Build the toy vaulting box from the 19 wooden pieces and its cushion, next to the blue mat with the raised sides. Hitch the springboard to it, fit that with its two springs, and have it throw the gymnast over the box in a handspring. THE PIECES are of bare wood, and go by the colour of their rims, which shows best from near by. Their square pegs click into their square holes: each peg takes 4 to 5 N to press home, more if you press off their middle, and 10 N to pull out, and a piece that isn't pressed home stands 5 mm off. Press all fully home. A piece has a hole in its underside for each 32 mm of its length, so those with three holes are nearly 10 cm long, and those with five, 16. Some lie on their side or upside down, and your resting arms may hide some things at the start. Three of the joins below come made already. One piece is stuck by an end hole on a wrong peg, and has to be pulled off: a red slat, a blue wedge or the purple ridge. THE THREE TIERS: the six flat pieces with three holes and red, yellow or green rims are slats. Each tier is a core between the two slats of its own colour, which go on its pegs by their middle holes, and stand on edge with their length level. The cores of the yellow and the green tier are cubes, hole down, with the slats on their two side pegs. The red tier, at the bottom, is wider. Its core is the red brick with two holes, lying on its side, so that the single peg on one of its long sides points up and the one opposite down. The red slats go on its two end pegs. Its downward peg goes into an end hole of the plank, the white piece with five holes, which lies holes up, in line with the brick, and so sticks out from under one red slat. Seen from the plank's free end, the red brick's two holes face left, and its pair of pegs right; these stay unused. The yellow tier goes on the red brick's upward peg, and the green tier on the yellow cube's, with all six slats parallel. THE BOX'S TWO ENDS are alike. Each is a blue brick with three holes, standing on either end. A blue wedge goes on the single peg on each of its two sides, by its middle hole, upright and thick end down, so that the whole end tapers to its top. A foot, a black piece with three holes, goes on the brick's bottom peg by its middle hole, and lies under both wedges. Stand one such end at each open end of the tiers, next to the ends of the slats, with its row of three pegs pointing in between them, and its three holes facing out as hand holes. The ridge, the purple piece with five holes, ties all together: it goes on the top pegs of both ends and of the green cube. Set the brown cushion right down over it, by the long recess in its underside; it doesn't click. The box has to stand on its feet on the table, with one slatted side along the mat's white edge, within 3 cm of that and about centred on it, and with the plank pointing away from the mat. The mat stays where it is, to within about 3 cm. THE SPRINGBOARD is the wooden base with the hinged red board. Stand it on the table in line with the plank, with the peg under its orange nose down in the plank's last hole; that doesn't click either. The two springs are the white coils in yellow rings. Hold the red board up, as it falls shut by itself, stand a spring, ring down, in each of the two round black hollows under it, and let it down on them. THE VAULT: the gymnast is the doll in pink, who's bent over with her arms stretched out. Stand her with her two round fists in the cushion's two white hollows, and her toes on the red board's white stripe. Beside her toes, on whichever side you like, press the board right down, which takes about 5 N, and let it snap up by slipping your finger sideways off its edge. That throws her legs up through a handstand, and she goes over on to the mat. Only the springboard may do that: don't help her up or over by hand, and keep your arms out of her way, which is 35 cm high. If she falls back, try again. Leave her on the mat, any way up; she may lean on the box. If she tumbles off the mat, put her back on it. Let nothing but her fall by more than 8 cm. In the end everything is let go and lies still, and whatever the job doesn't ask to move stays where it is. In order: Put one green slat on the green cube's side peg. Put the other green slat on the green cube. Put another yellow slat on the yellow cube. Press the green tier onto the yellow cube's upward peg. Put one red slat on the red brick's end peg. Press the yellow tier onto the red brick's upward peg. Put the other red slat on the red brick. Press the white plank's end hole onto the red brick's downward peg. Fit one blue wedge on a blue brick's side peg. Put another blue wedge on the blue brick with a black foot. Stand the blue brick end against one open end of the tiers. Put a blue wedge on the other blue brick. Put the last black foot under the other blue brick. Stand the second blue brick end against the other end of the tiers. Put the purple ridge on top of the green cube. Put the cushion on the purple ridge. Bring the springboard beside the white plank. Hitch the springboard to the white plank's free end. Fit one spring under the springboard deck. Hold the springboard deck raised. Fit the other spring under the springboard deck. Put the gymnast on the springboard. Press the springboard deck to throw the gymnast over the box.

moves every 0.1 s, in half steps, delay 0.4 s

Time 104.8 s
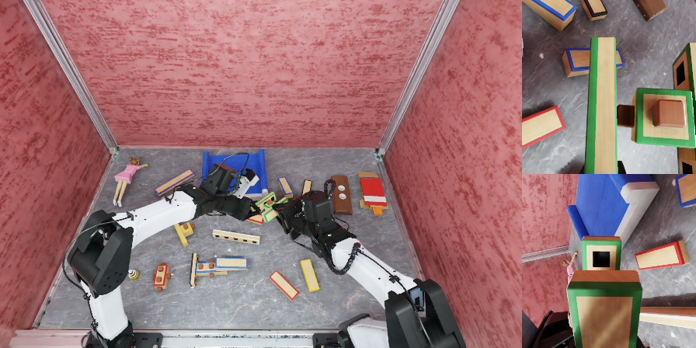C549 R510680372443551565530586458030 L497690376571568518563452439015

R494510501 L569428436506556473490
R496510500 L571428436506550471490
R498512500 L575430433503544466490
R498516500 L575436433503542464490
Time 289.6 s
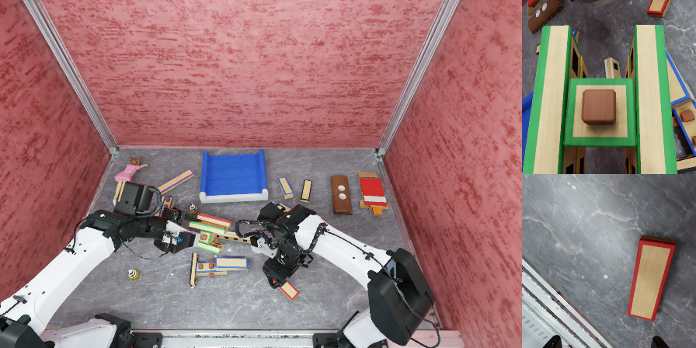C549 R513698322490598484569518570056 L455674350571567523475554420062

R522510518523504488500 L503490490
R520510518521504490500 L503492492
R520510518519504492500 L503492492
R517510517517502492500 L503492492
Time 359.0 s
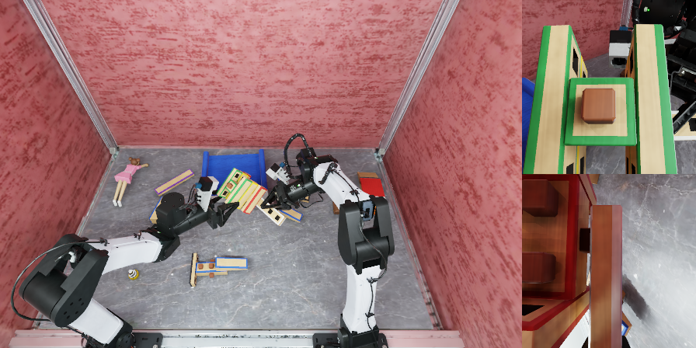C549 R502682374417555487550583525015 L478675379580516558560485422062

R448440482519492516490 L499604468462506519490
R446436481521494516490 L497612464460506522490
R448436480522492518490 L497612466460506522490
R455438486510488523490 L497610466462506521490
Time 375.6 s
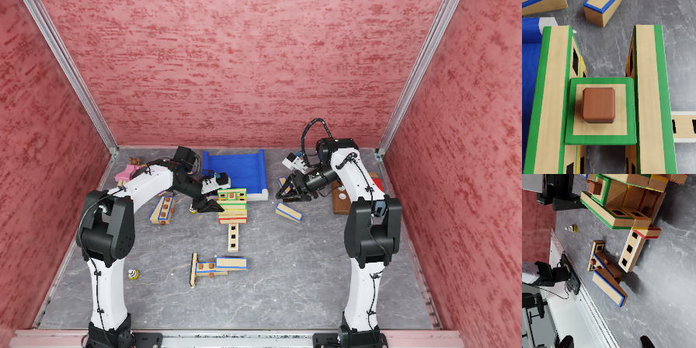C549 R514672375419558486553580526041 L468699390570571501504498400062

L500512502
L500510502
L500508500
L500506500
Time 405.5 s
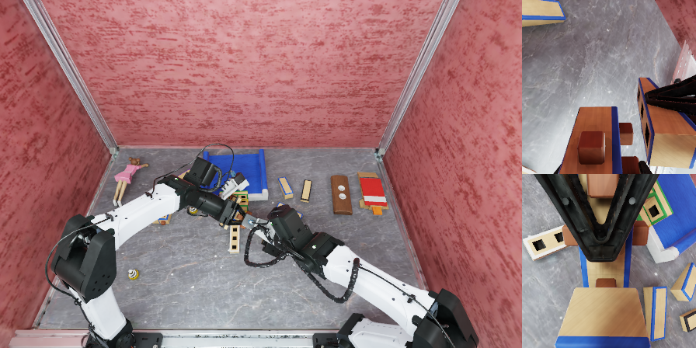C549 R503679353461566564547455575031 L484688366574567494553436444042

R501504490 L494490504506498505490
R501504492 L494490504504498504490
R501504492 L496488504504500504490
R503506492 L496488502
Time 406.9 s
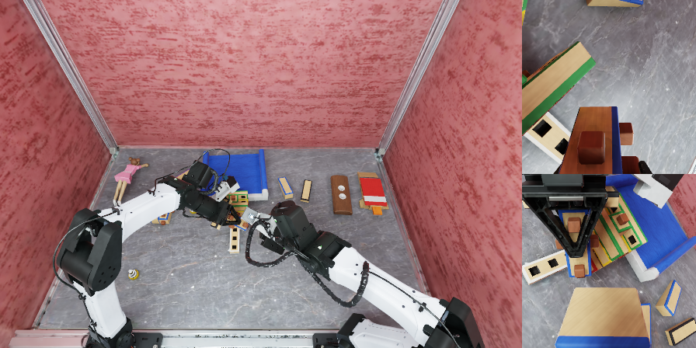C549 R502674354457561567549454574031 L479695369566575498563443447042

R503506492 L501484506506500499490
R503506492 L501484506506500499490
R503504492 L501484506506500499490
R503504492 L501484506506500499490
R503506492 L503484506506500499490
R503504492 L502484504506500499490
R503504494 L502484504
R503504494 L502486502
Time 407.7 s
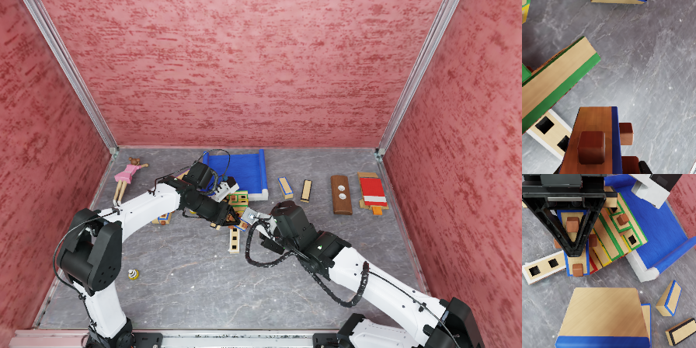C549 R502674354457561567549454574031 L479695369565576498564444447042

R503504494 L502484502
R501508494500500502490 L504482500500498498490
R497510492503500506490 L504478500498496498490
R489516491505500512490 L504472498490488499490
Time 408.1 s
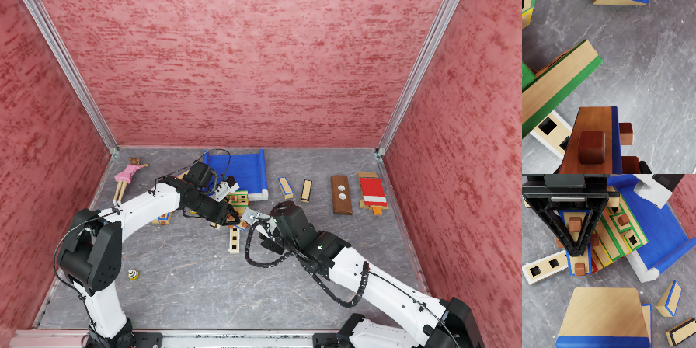C549 R502674354457561567549454574031 L479695369565576499564445447042

R485526487508502517490 L503468494484482499490
R481532486510504525490 L503462490474472500490
R477530486515506533490 L503458486468466501490
R473520488518506541490 L501456484464462503490
R471510492520508544490 L498456482462460503490
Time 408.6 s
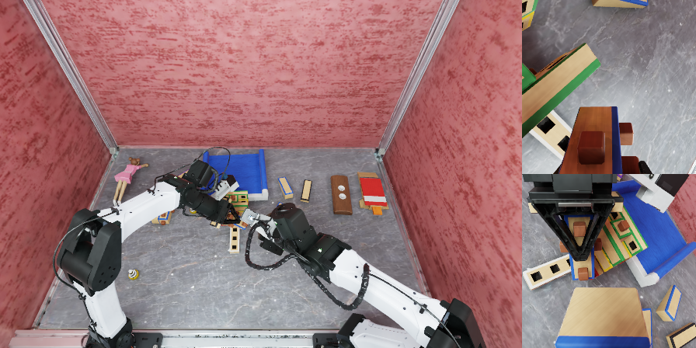C549 R500675353454558567550454573031 L479693369565576499566443451042

R468498501518508543490 L496462480460458503490
R466492507515510539490 L496468478460458505490
R471492515513510529490 L494474476458456506490
R479500516508510519490 L496476478460456505490
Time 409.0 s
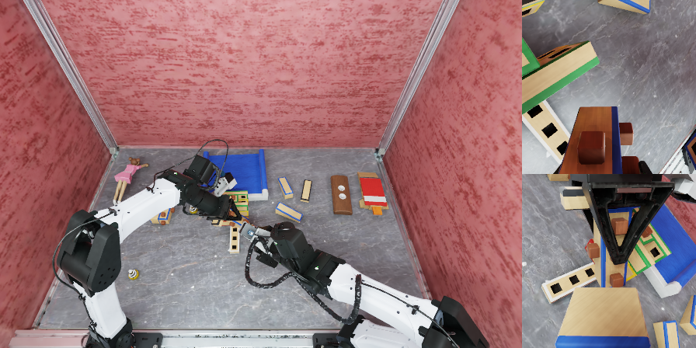C549 R495683348445548569554458572031 L480688368564577497573438471042

R493502513505508512490 L494478478460456505490
R503504510503508506490 L496480478460456505490
R506506505500506504490 L496484478462456505490
R508512503498506502490 L496488478462456507490
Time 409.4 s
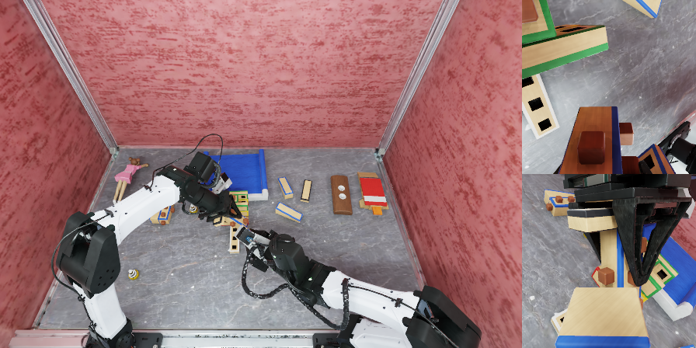C549 R489682349440535572561462569031 L480686365562578495578438498042

R508514503498506500490 L496492478462454507490
R510516503498506500490 L494496478460454507490
R510516503498506500490 L494498482466460507490
R510516503498506498490 L492500483470464507490
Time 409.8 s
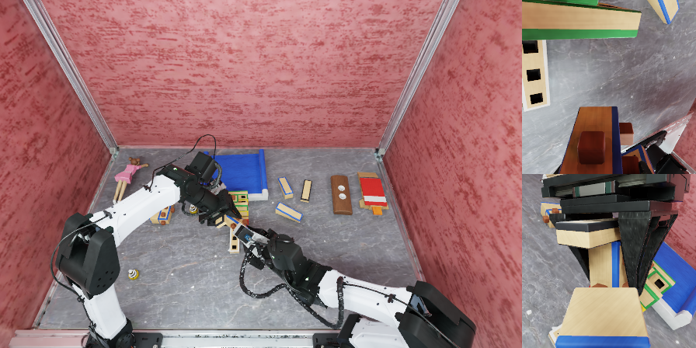C549 R488680350439532573563462568031 L480685363561579493578442525042

R510518503498506498490 L495500484476472506490
R510518503498506498490 L495500484482480504490
R510518503498506498490 L495498484486486503490
R510518503498506498490 L493498487490492503490
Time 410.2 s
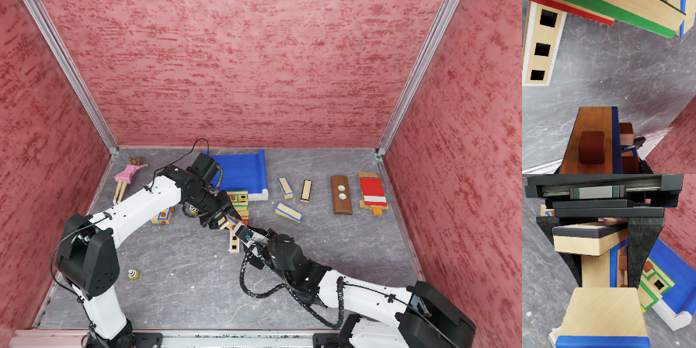C549 R488680350439531573563463568031 L480685361559580492573451547042

R510518503498506498490 L493498487492494503490
R508518501 L493498487494496503490
R508516499 L495498488496496502490
R504510500 L495498488
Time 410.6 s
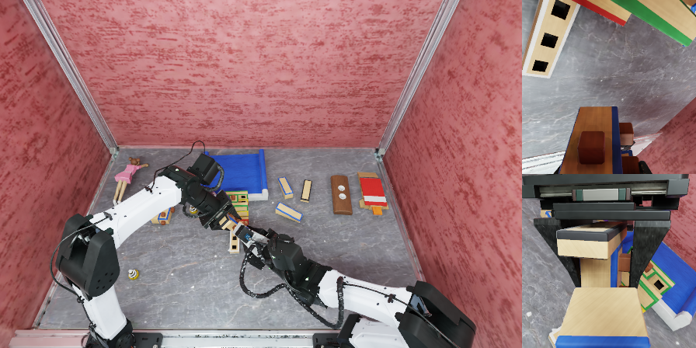C549 R488680350440531573563463568031 L480685361559580492570454555042

R502504500 L495496488
R502504498 L495496488
R502504498 L493496489
R502504498 L493496489
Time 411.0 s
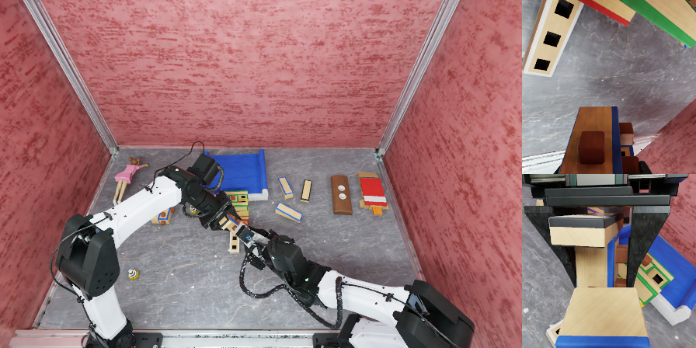C549 R489682350441532574564463567031 L480685361559581492570455555042

R502504498 L495496488
R502504498 L495498488
R502504498 L493498489
R502504498 L495498488
L495498488
L495498488
L495498488
L495498488
L493498489
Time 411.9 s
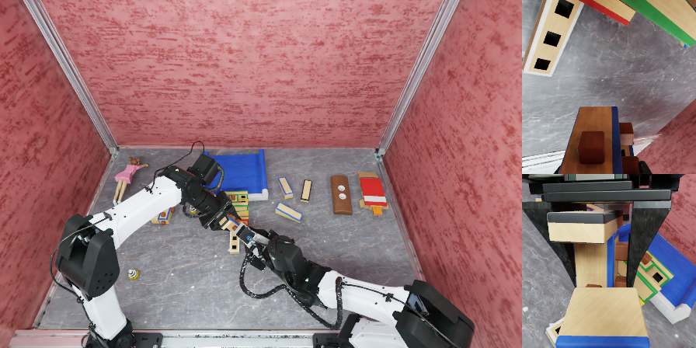C549 R489682350442533574564463567031 L480685361558581492570455556042

L495502490
L496504494
L498506496
L498506496
L498506496
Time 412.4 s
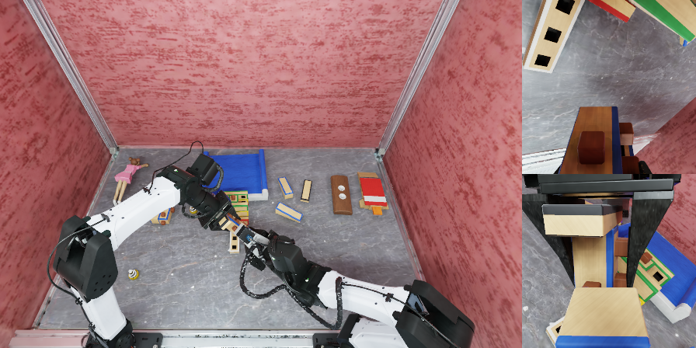C549 R489682350442533574564463567031 L480684360559581493569455556042

L498506496
R496498498 L498506496
R494496499 L498506496
R484496497 L498504498
R480494500
R476494502
R477488508
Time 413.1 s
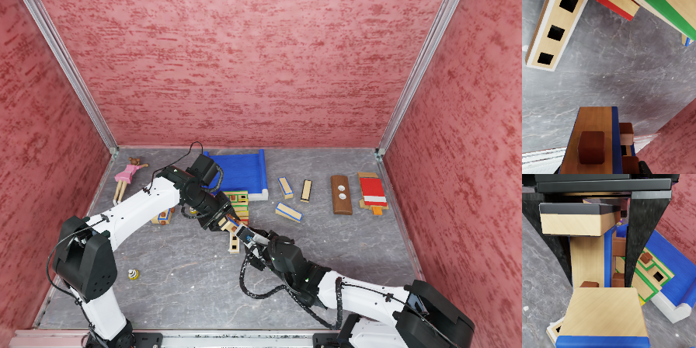C549 R489682349441533574564463567031 L479684359558581492569456557042

R475480510502504504490
R475476514502504504490
R477480516502504504490
R483484517
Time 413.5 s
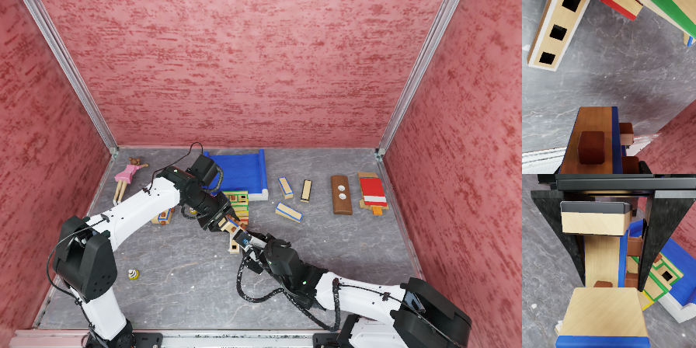C549 R487684348441535573563462568031 L479684359558581492569456557042

R485486517
R487484513
R487480513
R489478513504500506490
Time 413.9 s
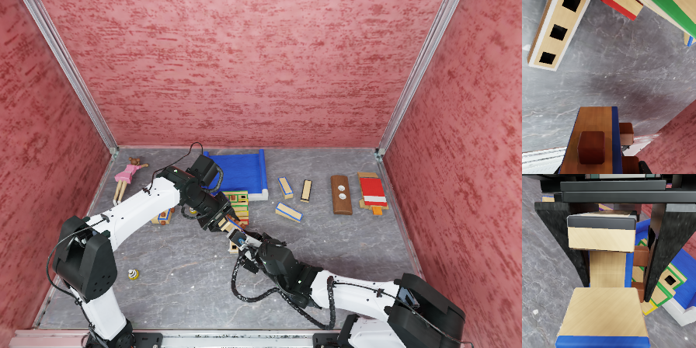C549 R485684349442535574564462567031 L479684359558581492569456557042

R489478513
R489480511
R489482509
R489484509
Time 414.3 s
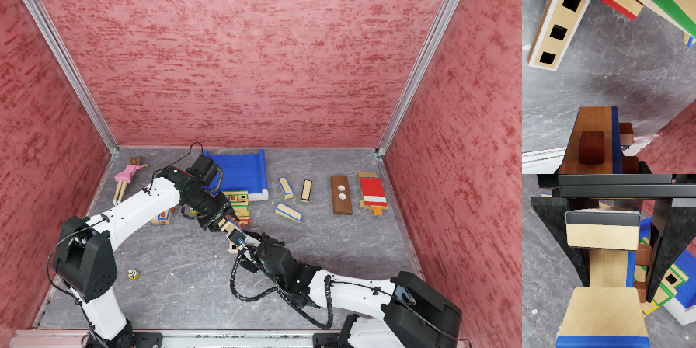C549 R485684349443535574564462567031 L479684359558581492569456557042

R491486511
R491486511
R491486511
R491486509
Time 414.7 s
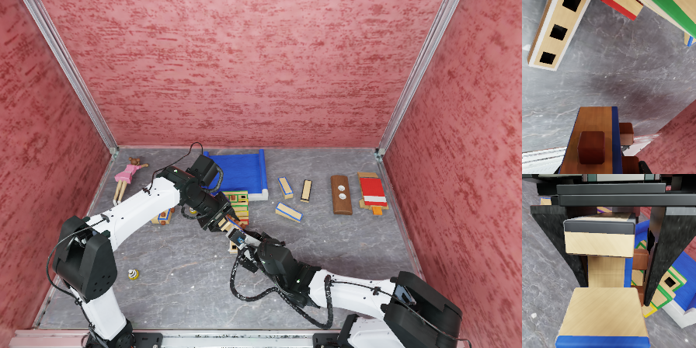C549 R484683349442533574564463567031 L479684359558581492569456557042

R491486509
R491486507
R491486507
R491486507
R493490507
R494492504
R494494504
R494492503
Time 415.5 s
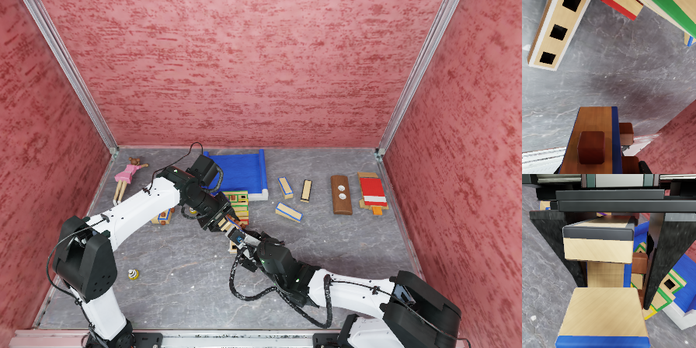C549 R484683350442533575565463567031 L479684359558581492569456557042

R494492504
R494492504
R494492504
R494494503
R494494503
R496494502
R496494502
R496494502
R496496502
R498496502
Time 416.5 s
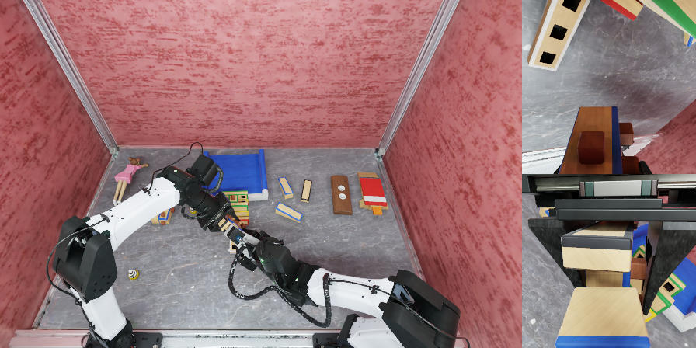C549 R483682350442533575565463567031 L479684359558581492569456557042

R498496502
R495496508
R493498515500502500490
R491500517 L502500498
R494500519 L504500496498502498490
R500500518500502500490 L509494485494504497490
R504500518500504500490 L514490475491506493490
R493492509502500502490 L516488479493506491490
R482486504502496504490 L520488480493506491490
R474482498503494506490 L524486480495508488490
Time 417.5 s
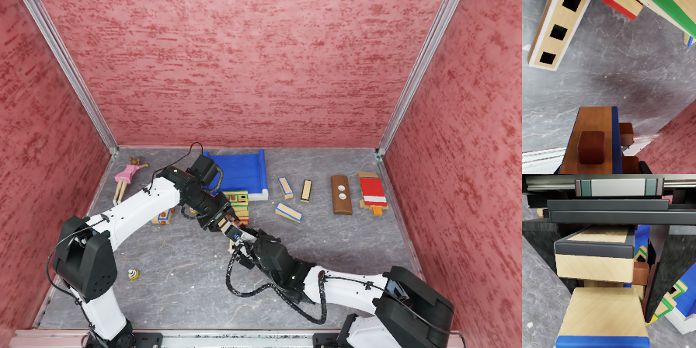C549 R482683352443534575565463566031 L479685359558581491569456557042

R467476493503490508490 L529484481495508486490
R463470491505490510490 L533482481495510484490
R457464488505488512490 L536480481494510482490
R463454495507492515490 L532488475493510485490
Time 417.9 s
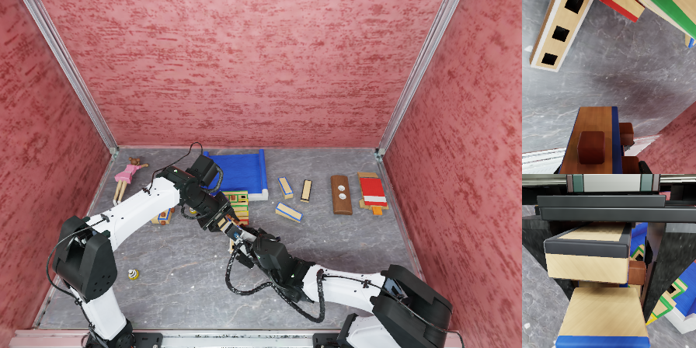C549 R482684352443534575565463566031 L479685359557582492570457557042

R474446504510494519490 L528494472491510489490
R474442502510494519490 L526496476491508489490
R472440500512494519490 L526496476491508489490
R473470492503490512490 L533482483497510484490
